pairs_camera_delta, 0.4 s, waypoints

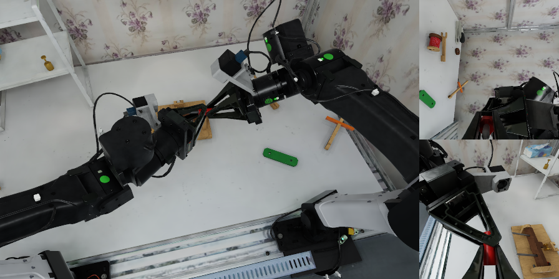R 6 -61 553, -91 31 28, -10 -82 57, 14. L -18 -57 553, 61 -61 51, 11 -57 -81, 14. Camera 712, 0 -54 -84

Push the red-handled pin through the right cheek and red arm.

R: position x=+0 y=+0 z=+1 rotation rx=+0.4 ry=+0.1 rz=+0.0 grip=-14 | L: grip=+15
